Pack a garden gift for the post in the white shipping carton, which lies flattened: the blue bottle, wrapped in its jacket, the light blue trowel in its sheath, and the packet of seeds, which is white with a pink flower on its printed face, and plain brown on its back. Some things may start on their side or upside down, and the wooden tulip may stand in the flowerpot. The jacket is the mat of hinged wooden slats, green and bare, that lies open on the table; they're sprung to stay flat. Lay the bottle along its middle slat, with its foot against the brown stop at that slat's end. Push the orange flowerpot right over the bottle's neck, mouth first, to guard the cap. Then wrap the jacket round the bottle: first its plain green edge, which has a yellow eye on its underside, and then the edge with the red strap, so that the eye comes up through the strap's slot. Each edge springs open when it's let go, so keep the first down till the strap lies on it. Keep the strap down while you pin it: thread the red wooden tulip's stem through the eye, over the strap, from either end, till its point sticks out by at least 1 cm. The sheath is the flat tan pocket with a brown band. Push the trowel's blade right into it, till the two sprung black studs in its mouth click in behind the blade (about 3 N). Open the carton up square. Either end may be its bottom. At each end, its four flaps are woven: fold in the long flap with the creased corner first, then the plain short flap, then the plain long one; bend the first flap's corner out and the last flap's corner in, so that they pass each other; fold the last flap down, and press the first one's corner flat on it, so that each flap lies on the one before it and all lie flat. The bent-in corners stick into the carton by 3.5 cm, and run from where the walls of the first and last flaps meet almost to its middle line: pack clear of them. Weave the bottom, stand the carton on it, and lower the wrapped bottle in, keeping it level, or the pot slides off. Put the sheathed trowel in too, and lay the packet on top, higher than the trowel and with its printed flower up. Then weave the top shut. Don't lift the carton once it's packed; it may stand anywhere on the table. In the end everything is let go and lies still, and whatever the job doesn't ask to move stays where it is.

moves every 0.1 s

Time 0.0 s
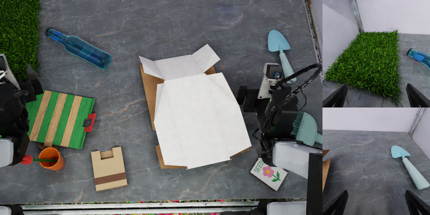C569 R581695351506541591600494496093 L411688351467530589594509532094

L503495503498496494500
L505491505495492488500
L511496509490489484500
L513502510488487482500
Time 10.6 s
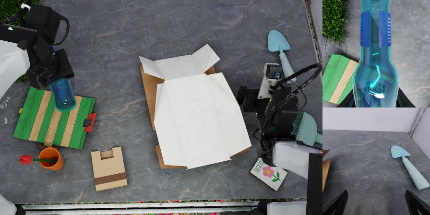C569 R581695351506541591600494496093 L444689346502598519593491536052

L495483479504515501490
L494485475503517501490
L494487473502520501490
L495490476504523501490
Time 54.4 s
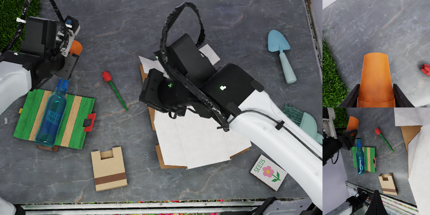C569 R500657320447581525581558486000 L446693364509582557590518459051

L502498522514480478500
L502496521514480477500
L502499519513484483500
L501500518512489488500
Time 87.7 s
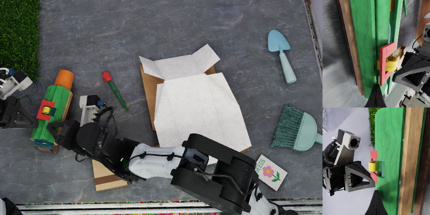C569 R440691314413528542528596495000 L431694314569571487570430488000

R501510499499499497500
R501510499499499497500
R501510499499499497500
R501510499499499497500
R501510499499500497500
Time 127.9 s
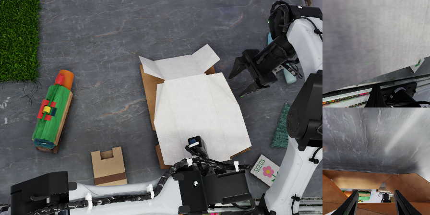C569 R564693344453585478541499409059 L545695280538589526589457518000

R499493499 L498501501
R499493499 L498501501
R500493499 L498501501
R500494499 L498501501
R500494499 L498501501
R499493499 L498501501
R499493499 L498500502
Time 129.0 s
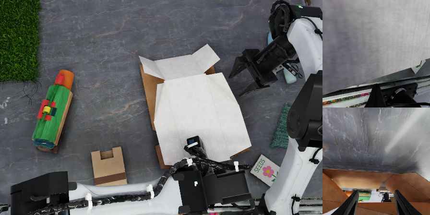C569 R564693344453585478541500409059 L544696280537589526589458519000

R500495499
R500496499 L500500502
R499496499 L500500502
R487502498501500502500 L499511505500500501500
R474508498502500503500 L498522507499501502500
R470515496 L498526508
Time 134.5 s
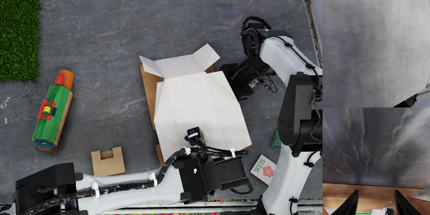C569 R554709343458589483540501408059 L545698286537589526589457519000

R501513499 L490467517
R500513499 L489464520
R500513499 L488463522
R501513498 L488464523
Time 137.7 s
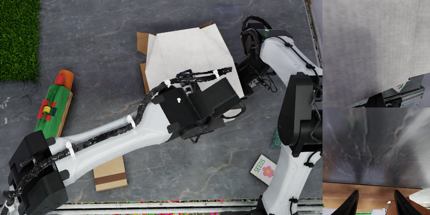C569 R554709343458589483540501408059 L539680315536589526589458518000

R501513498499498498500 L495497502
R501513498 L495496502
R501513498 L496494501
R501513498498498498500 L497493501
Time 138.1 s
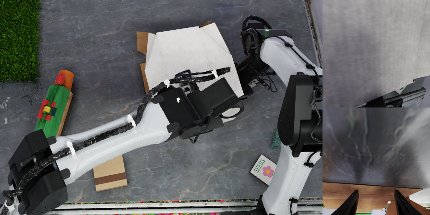C569 R554709343458589483540501408059 L538682315536590526589459519000

R501513498499498498500 L497493500
R501513498 L497493500
R500500499 L499478490502499498500
R499487501500498498500 L501464479503498498500
R499481501 L495451485502500492500
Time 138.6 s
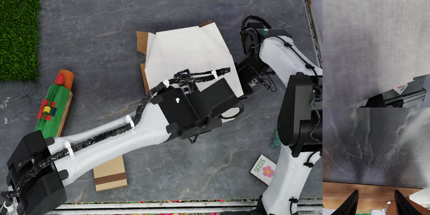C569 R554709344460590484541502409059 L538679314535589528589459519000

R499475502 L492441493500502486500
R501477498 L491450498499503486500
R502485494 L485459504499503487500
R502493493497500500500 L482469506498504489500
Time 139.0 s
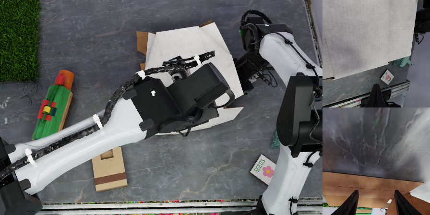C569 R553706345461591484542502409059 L533664316546584530583448518000

R502496493497500500500 L482474504498505490500
R502496493497500500500 L480469507499506488500
R502496493497500500500 L479465509500506487500
R502496493497500500500 L480467508501507487500
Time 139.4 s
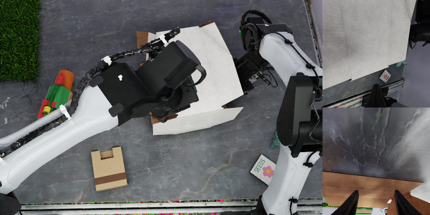C569 R554706345461591484542502409059 L524658322552580530579442519000

R502496493497500500500 L479469510501507487500
R502496493497500500500 L477474509501508486500
R501496494 L479476509501508487500
R501497497 L478479510501508486500
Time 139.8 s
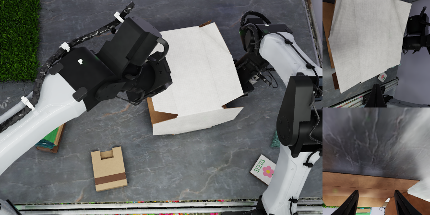C569 R554706343461590482542500409059 L513653329559575530574435518000

R500497499 L479480511502509484500
R500497500 L480484509502509484500
R500497501 L484496508503510481500
R500498501 L489505506505511479500
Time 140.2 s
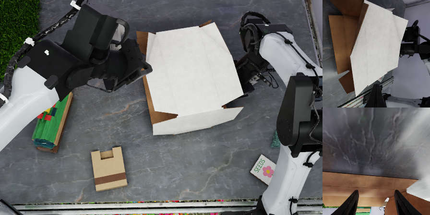C569 R554706343461590481542499409059 L503653335566569530567428518000

R500498501 L496506502505511480500
R500498501 L507496501504509485500
R500498501 L516484499505507489500
R514492503500500500500 L517480497505507492500
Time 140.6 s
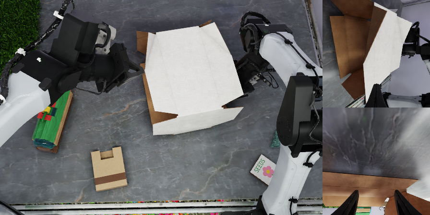C569 R554706343461590481542499409059 L499660338573562528560422517000

R528486505499500499500 L514484496503506494500
R530484506 L513486494502505494500
R530480502503499502500 L512486494502505495500
R525479492504498505500 L512487494502505495500
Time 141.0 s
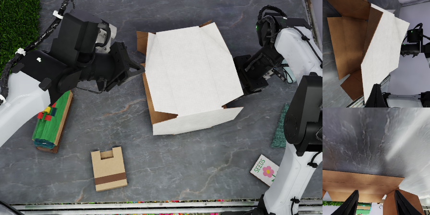C569 R562701345461591483541501409059 L499659338574561528559421516000

R521482488512495507500 L512487494501505495500
R519483489520495509500 L512487494501505495500
R515484493527493509495 L512487494501505495500
R512485503532493509495 L512487494501505495500
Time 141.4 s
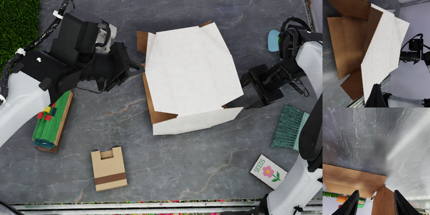C569 R569699337456589489544511411058 L499659338574561528559421516000

R511486509534492509495 L512487494501505495500
R510486512535492509500 L511488495501505495500
R509483513536492508500 L508490497501503496500
R508480513536491508500 L504495499
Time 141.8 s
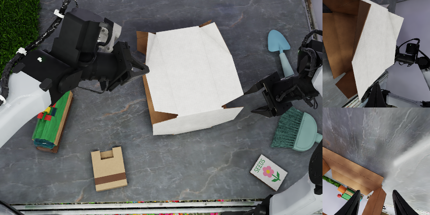C569 R573697334448585512546539421053 L502656337577558526557419513000

R507477513536491508495 L502498500
R506476512536491508495 L501499500
R503475510535491508495 L501499500
R502473509535491508500
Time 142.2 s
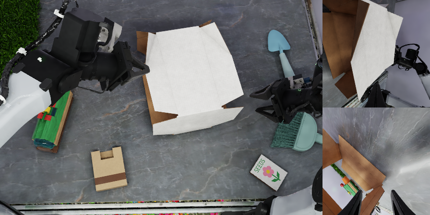C569 R576693333441575529547561436047 L502656337578557525556418512000

R500471509535491508500
R499470508535491508500
R498470508535491508500
R497469508536491508500
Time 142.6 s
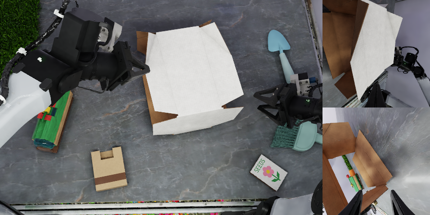C569 R576689332434563541545577454047 L502656337578557525556418512000

R496468508536491508494
R495467508536491508494
R493465508536491508494
R493465508536491508500
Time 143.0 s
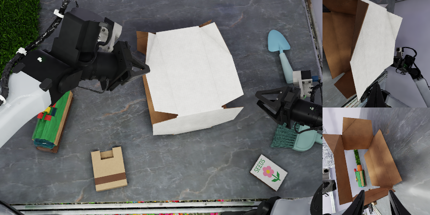C569 R574683332426544551540590481039 L502656337578557526556418512000

R483460509532491508494
R477457511527492507495
R478459510522494506500
R478465514516496504500
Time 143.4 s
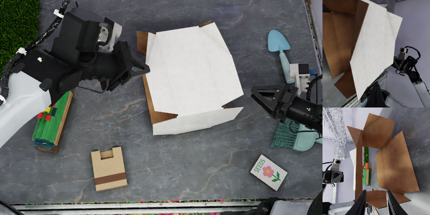C569 R569677333421531553536593499034 L502656337578557525556418513000

R482474517511498503500
R483479518508499502500
R486482517508501500500
R490483516507502499500
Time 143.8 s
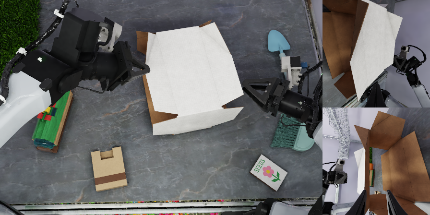C569 R563673337419527553533594503034 L502656337578557525556418513000

R493484514507502499500
R495484514507502498500
R494486512507501498500
R493486511507501498500
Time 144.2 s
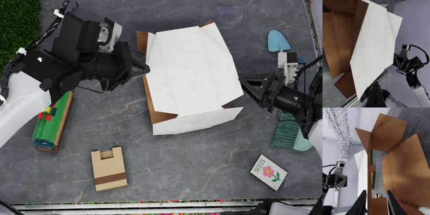C569 R560672339420528554534594502034 L502656337578557525556418513000

R495486509508500498500
R499487508507500499500
R501487507507499500500
R501487506507499500500
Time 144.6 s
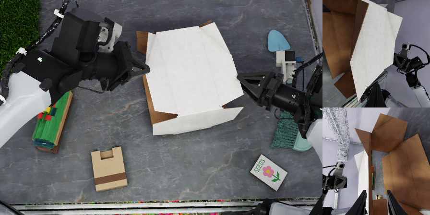C569 R560672340421528554534594501034 L502656337578557525556418513000

R501487506507499500500
R501487506507499500500
R501487506507499500500
R501487506507499500500
R500487506507499500500
R500487506507498500500
R501487506508498500500
R501487506508499500500
R500487506508498500500
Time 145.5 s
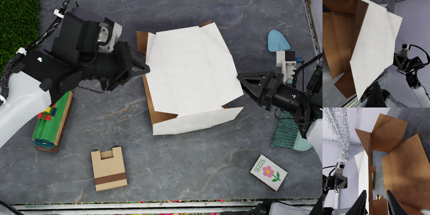C569 R560672340421528554533594501034 L502656337578557525556418513000

R500488506508498500500
R500488506507498500500
R500488506508498500500
R491496511506499498500
R483503517505500497500
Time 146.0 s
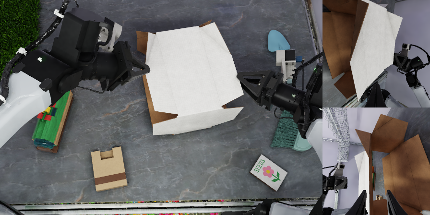C569 R559672341421528555534594501034 L502656337578557525556418513000

R484503516505500497500
R484503518505501498500
R487499520506502499500
R487496519507502500500
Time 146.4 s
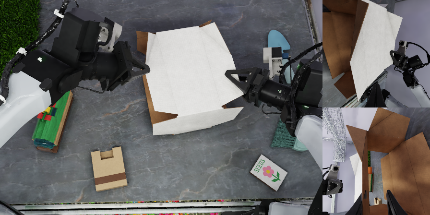C569 R553676344421530553536593500034 L502656337578557525556418513000

R490492518508501500500
R494487518509502500500
R494485519510501500500
R494484518510501499500
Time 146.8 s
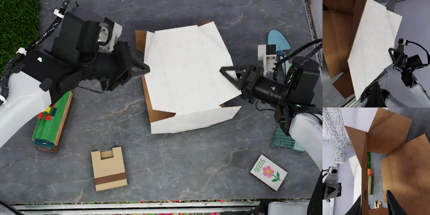C569 R550676347421530554536593500034 L502656337578557525556418513000

R495482518510500499500
R497482516510500499500
R498483512509500500500
R499484506508499501500
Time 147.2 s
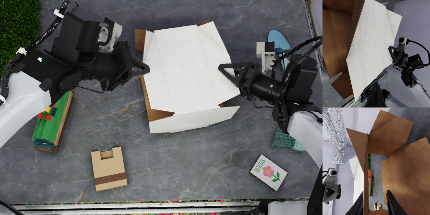C569 R550676348422530555536593501034 L502656337578557525556418513000

R499485503507498501500
R499485503508498501466
R499485503508498501466
R498487503507499500486
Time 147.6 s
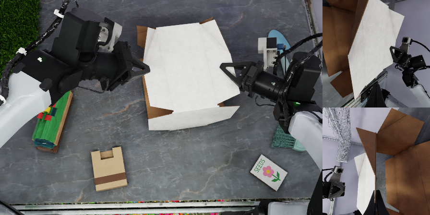C569 R549671349420525555535594507003 L502656337578557525556418513000

R501502503
R500500502
R500500502
R500500502503500499498
R500500502503500499498
R500500502503500499498
R500500502503500499498
R500500502503500499498
R500500502503500499498
R500500502503500499498
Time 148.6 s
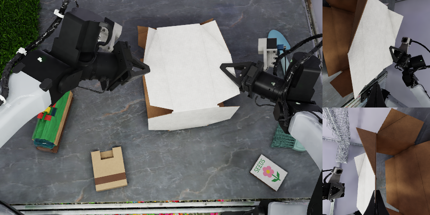C569 R549672349421526555535594505003 L502656337578557525556418513000

R500500502503500499498
R500500502503500499498
R500500502
R500500502
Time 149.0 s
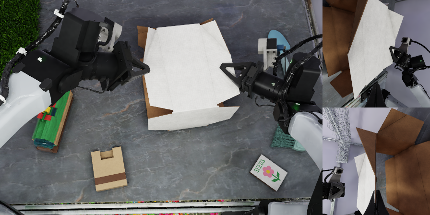C569 R549672349421526555534594506002 L502656337578557525556418513000

hold
hold
R500484502503500498498
R500469502504500498498
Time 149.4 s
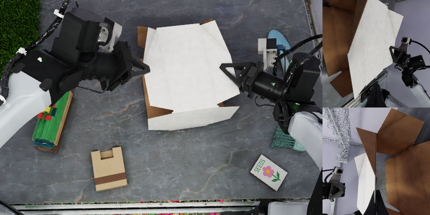C569 R549672349421526555535594505002 L502656337578557525556418513000

R505471496502504498498
R510474489499509499498
R514474480502514501498
R516478474503518503498
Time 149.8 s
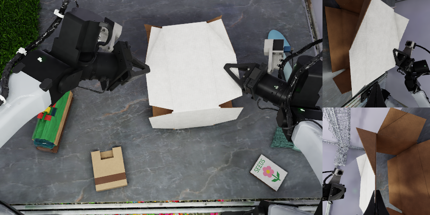C569 R551668345427528562539592505003 L502656337578557525556418513000

R514487480502516504498
R512492490502513504498
R506501499500506504498
R502506501499503504498
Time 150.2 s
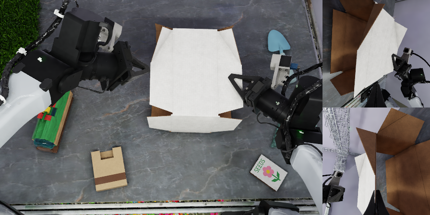C569 R554670340434527570539592500003 L502656337578557525556418513000

R499507501499500503498
R499503501499499503498
R500505500
R501508499
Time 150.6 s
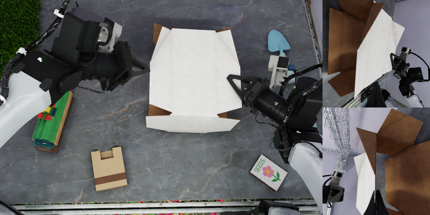C569 R553671341432526569536593500002 L502656337578557525556418513000

R501511498
R502512498
R502507499
R503503500500501498498
